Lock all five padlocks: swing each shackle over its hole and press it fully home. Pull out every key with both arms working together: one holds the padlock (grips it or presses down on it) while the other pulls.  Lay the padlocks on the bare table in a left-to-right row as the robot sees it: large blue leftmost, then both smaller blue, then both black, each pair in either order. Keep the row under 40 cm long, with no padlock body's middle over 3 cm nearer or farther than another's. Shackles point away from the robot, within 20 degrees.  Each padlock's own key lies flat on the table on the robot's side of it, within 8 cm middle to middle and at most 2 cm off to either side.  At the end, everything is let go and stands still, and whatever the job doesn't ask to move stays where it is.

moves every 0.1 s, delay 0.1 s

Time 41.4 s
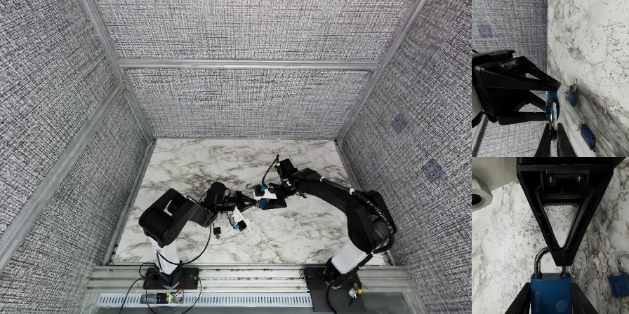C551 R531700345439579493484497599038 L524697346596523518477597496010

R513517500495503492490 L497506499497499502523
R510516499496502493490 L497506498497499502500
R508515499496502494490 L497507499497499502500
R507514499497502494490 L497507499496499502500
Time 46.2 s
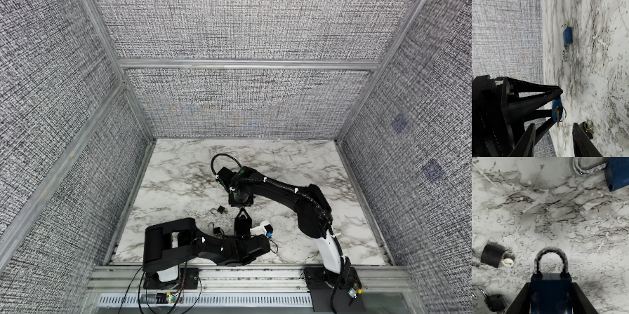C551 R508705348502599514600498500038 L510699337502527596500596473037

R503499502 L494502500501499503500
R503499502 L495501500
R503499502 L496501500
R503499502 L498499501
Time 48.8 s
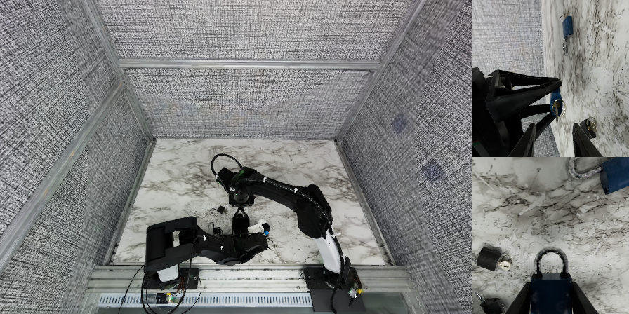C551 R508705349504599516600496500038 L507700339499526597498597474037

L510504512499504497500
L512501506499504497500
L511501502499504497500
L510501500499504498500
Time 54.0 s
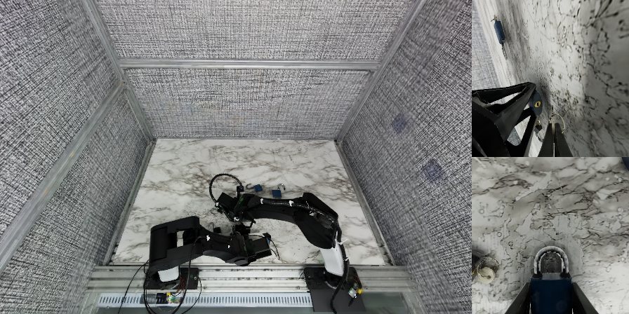C551 R507719343502592539600498501038 L508716328500563578497578437001

R501508503502502498490 L499504497497500500499
R501507503502502499490 L499504497
R500506503 L499503497
R500506503 L499503497
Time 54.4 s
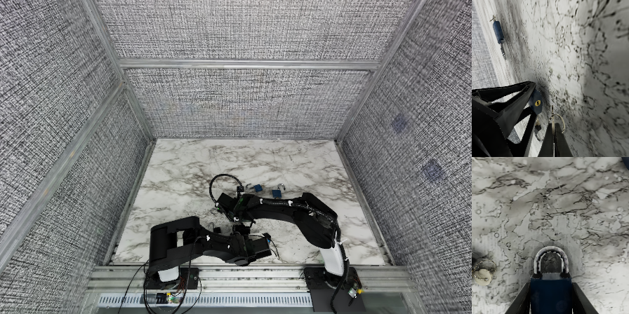C551 R507719343502592539600497500038 L508716328500563577497577437001

R501506503 L499503498
R501506503 L499503498
R501506502 L499503498
R501506502 L499503498
R502506502 L499503498
R502506502 L499503498
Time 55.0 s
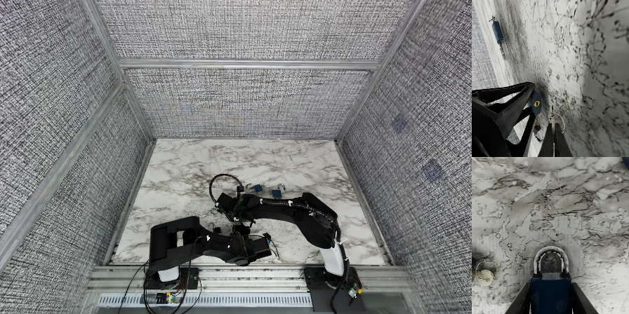C551 R507719343502592539600498500038 L509716328500564577498577436001

R502506502 L499502498
R501506502 L498501499
R502506502 L498501499
R502506502 L498501499
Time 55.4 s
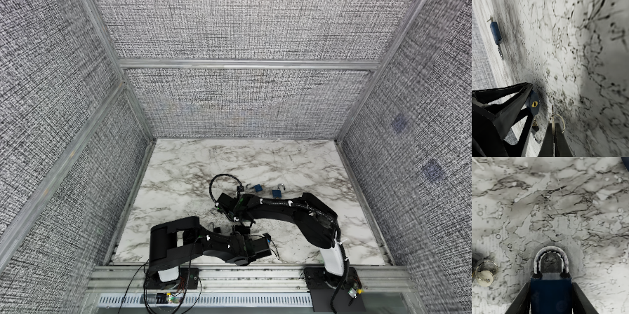C551 R507719343502592540600498500038 L509717327500565576498576435001

R502507501 L498501499
R501506501 L498501499
R501506501501501498523 L498501499500500501515
R501506501501501498523 L498501499500500501515
R501506501501500498521 L498501499500500501511
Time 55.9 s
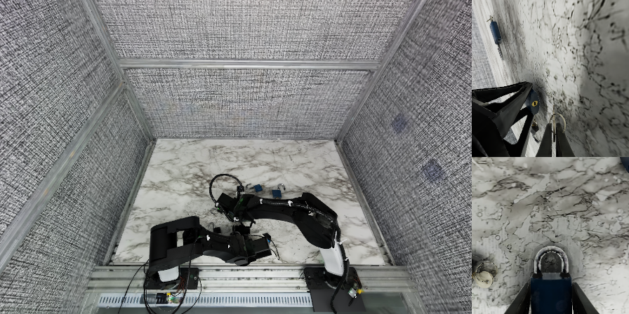C551 R507719344502591540600498499049 L509717327500565576498576435009

R501506500
R500506500
R501507499
R501503499 L499500496
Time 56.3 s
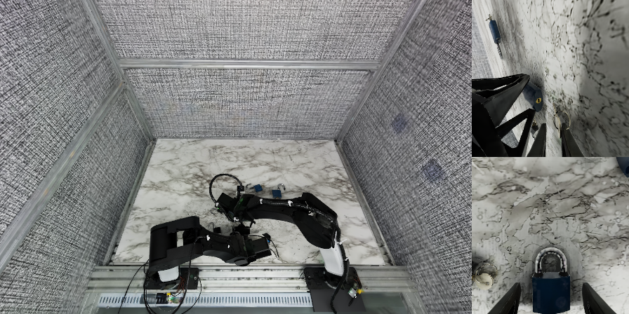C551 R507719344503591541600498499060 L508717327500565576498576435015

R501499499 L500500493
R501490499 L500496489
R501482499 L501491484
R500474500 L501482485
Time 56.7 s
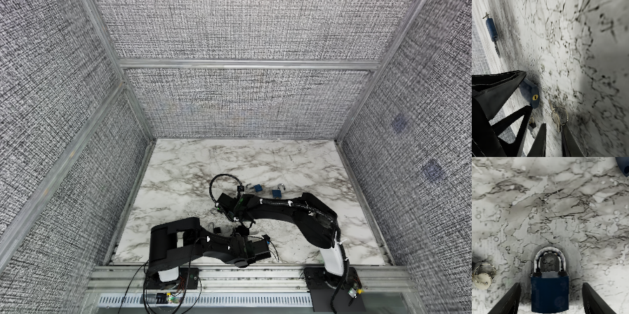C551 R508719344503591541600497499060 L507717325499566575497575434015

R498467500 L502472488
R500468501500495501500 L505463495499498491500
R502470502501490501500 L506458499497497484500
R504476504500482501500 L504463502494497479500
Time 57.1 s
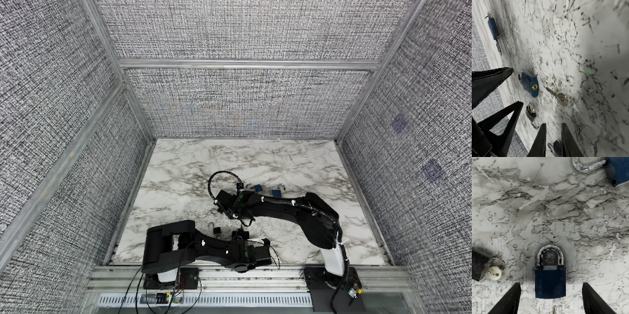C551 R507713344503591541600496501060 L507712321499567575498575433015

R505484505499476500500 L503471503491497476500
R508492508498472500500 L500482504489497475500
R507494510498469501500 L501490504489498473500
R504493512498467502500 L505491504489499471500
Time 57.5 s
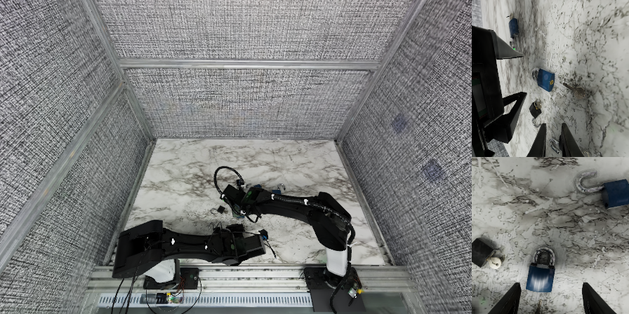C551 R511709346497591541598494520060 L505704323510571570517568428015

R502489514498466504500 L509488504489499469500
R501487516499465504500 L513485505490500467500
R503488515499465504500 L515483505490500466500
R503488515499464504500 L515482505490501466500
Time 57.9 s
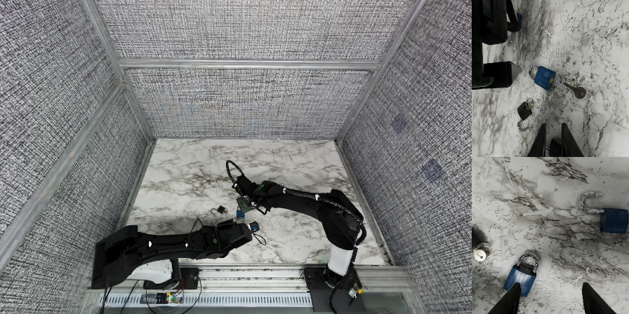C551 R516707352487592537589494546060 L501704324524575562536552423015

R504488515498464505500 L516481505491501466500
R505487515498463505500 L517479505491501465500
R505485515499463506500 L518479504492501465500
R503482515499463506500 L519478503492501464500
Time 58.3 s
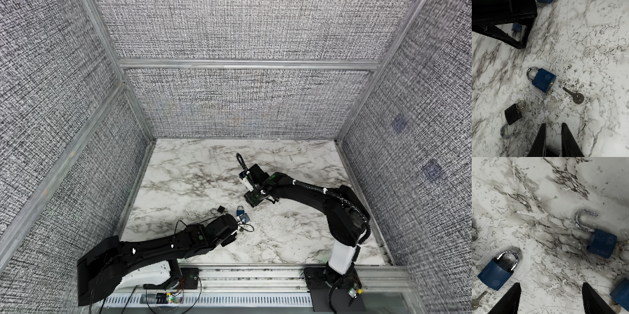C551 R522707358478593529572496569060 L499704326540573555551531420015

R501480515500463506500 L520477502493502464500
R501482514499462506500 L521475502494501463523
R503490511497462504500 L522473502495501463523
R505497508495463503500 L522471502495501462512
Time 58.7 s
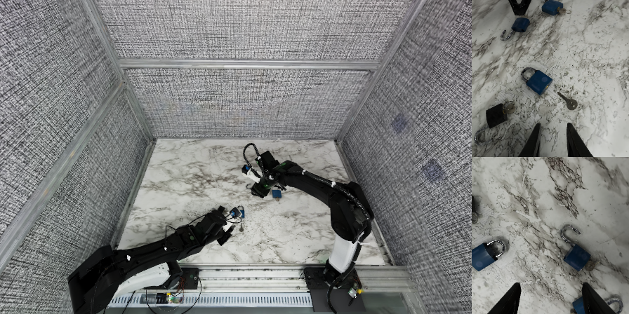C551 R526700366468592523549495587060 L499706326555567549561507421031

R506499505495463503500 L522469503496501462500
R505497502495463503500 L521467503498501463500
R504496500495463504500 L521465503499502465500
R502497498494464504500 L519465504502503473500
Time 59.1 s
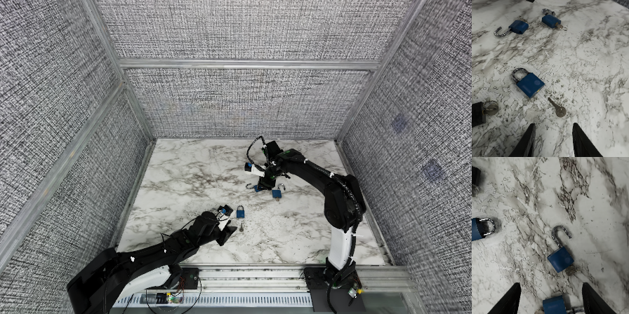C551 R531699373464593512520496598060 L500707326569557545564481426037

R502498494493464504500 L518464505506503480500
R500504491493465504500 L516465505508504485500
R499509488492465504500 L513470504508503488500
R497518487492469504500 L511475503508503490500
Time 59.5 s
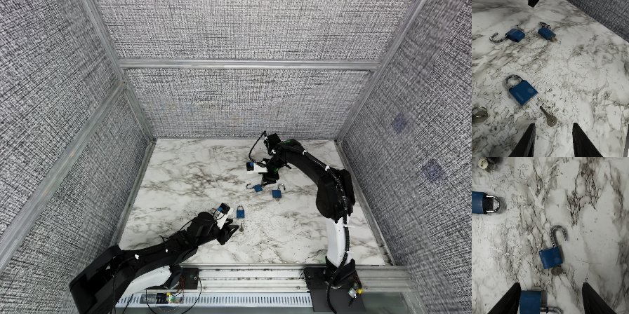C551 R532699376463593500489496599060 L502704326575549545562470428037

R496522488492474504500 L510476503508503492500
R496519488492482504500 L509478503508503493500
R496515490493489505500 L508478504508503493500
R495511492494494505500 L508478504508503493500
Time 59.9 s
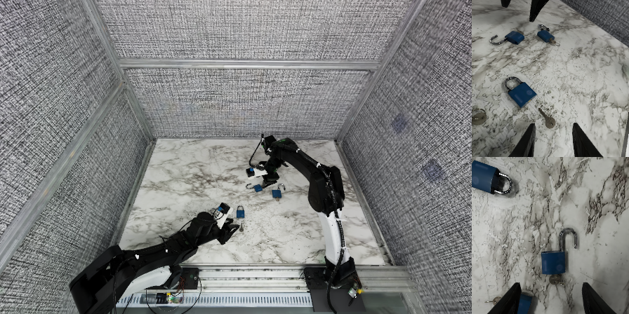C551 R532705376466593489467498594060 L502704326576547545562469428037

R495510494494496505500 L509478504507503493500
R494513494494498505500 L509478503507504493500
R494514494494498505500 L509478503507504493500
R494514495494499505500 L509478503508503493500
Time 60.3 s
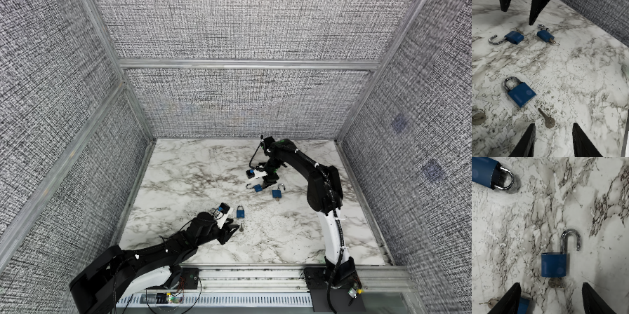C551 R532707377466593489463498593060 L502704326576547545562469428037

R495515493493499505500 L509478503508503493500
R495517492492499505500 L509478504508503493500
R496515491492499504500 L508478504508503493500
R496512491492499504500 L508478504508503493500
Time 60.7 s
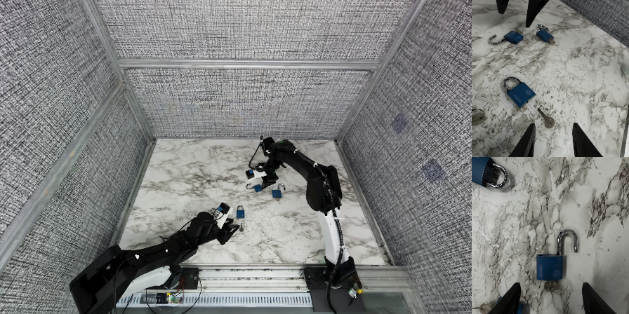C551 R532709378466593489463497593060 L502704326576547544561469427037

R497509490493499505500 L509478503508503493500
R496507490493499505500 L509478503508503493500
R497507490493500505500 L509478503508503493500
R496505491493500505500 L508478504508503493500
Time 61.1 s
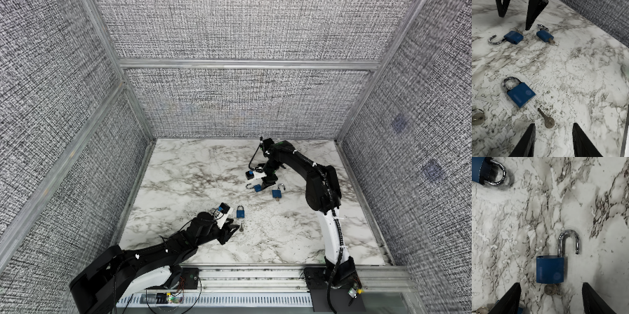C551 R532710378466593489463497593060 L502704326576547544561469427037

R496505491493500505500 L508478504508503493500
R496504491493500505500 L508480503507503494500
R497504490493500504500 L507481503507502494500
R497504490493500504500 L507482503506502495500
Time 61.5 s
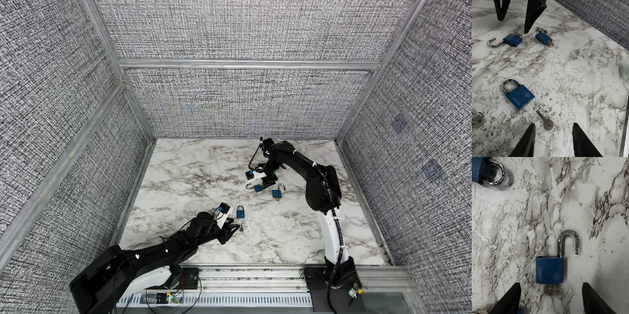C551 R532711378466593489463497593060 L503703326577546545561469427037

R497504491493500504500 L507482503506502495500
R497504490493500504500 L506482503506502495500
R497504490493500504500 L506482504506502495500
R497504490493500504500 L506482504506502495500
R497504490493500504500 L507482503506502495500
R497504490493500504500 L507482503506502495500
R497504491493500504500 L507482503506502495500
R498505492494500503500 L506482503506502495500
R499505494495500502500 L506482504506502495500
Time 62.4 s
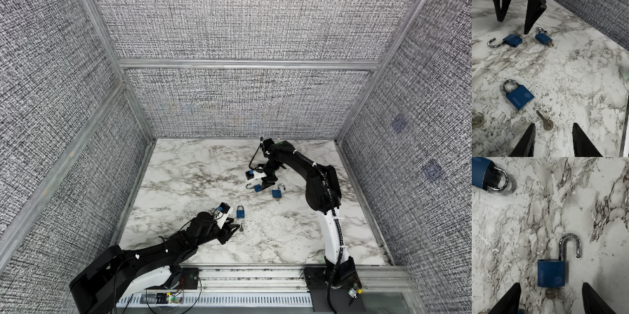C551 R531711377463592487463499593060 L503703326577546545561469427037

R500503495497499501500 L506483504506502495500
R500502496 L506483503506502495500
R500502496 L506484503506502495500
R500502496 L506485502505502496500
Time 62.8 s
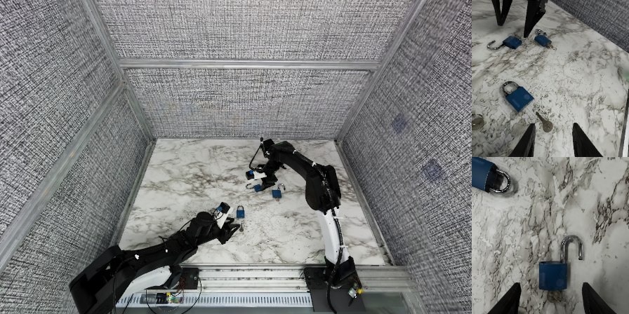C551 R531711376462591485463499593060 L503702326578544545560469426037

R500502496 L506485502505502496500
R500502496 L505486502505502496500
R500503496 L505486503505502496500
R500503496 L505486502505502496500
R501503497 L505486502505502496500
R501502497 L505486502505502496500
R501502497 L505486502505502496500
R501505497 L505486502500499493500
R501508497 L505486502495497490500
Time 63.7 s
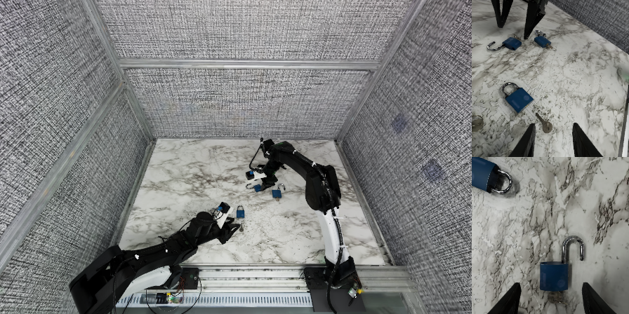C551 R531711376462591485463500593060 L503701327578544545560469426037

R501513498 L505488502484492485500
R500517501 L504490502476488481500
R499521504 L504490501470485478500
R498523506 L503490502467484477500
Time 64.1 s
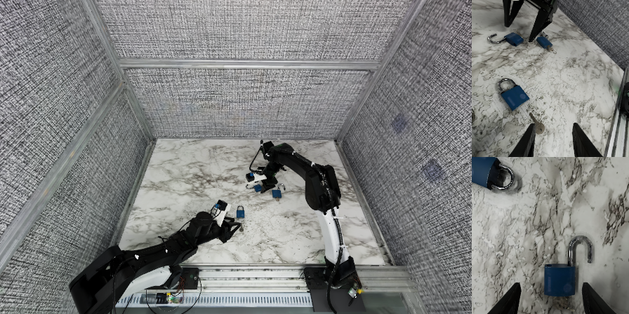C551 R531715375463591483463502593060 L504701327579542545562451438037

R498520506 L503491502466483476500
R498517506 L503491502465483476500
R498511505 L503491502465482476500
R497508505 L503491502465482476500
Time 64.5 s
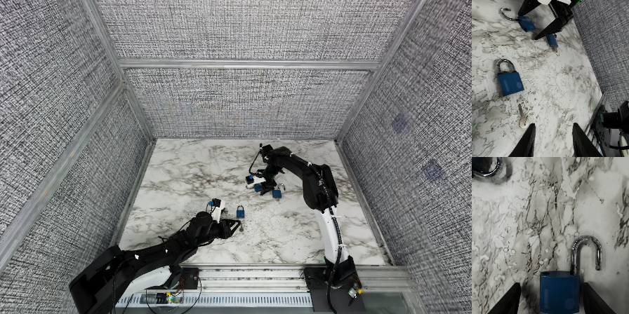C551 R531720375463591483463503593060 L504701327579542545557423471037

R498506504 L503491502470484479500
R498506502 L503491503475486482500
R499506501500500500460 L502491503484491487500
R499506501500500500460 L502491503491494491500
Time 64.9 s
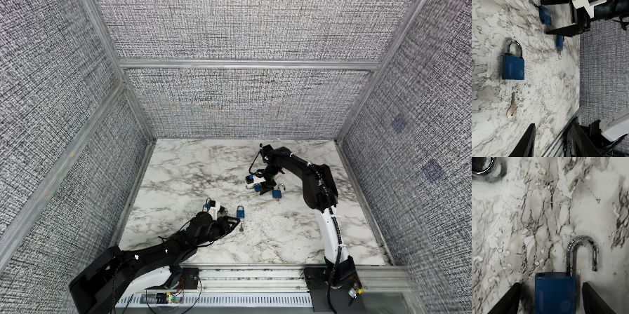C551 R531721376462591484463501593051 L503701327579542545545411504037

R500506500499500500460 L502491503497497495500
R500506499499500500463 L503492502500499496500
R500506499499500500463 L502492503501499497500
R500506499499500500463 L502493503
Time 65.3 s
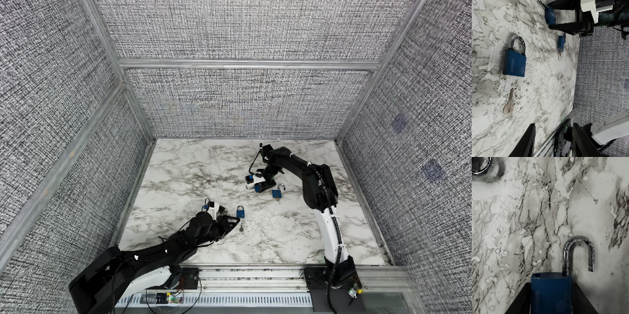C551 R531721377462591484463500593038 L504700327579541545541409512037

R500501499 L502492504502501497500
R500496499 L502492505502503497500
R500484499 L503491508501506495500
R500473499 L504489510501509494500
